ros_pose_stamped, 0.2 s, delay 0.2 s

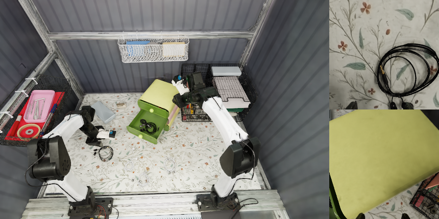R 435 -128 275, 56 43 -71, 56 -83 -6, 37. L 306 298 76, -1 -17 -99, -100 6 0, 44. Camera -115 -48 877, 63 -2 -78, -3 -100 0
right_pose: {position: {x: 0.4350, y: -0.1277, z: 0.2749}, orientation: {x: -0.887, y: -0.259, z: -0.356, w: 0.140}}
right_gripper: {position: 0.0367}
left_pose: {position: {x: 0.3061, y: 0.2982, z: 0.0759}, orientation: {x: 0.682, y: -0.727, z: 0.058, w: 0.061}}
left_gripper: {position: 0.0437}

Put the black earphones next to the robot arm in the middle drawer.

right_pose: {position: {x: 0.4348, y: -0.1277, z: 0.2741}, orientation: {x: -0.887, y: -0.259, z: -0.355, w: 0.140}}
right_gripper: {position: 0.0373}
left_pose: {position: {x: 0.3057, y: 0.2944, z: 0.0355}, orientation: {x: 0.683, y: -0.726, z: 0.058, w: 0.061}}
left_gripper: {position: 0.0440}
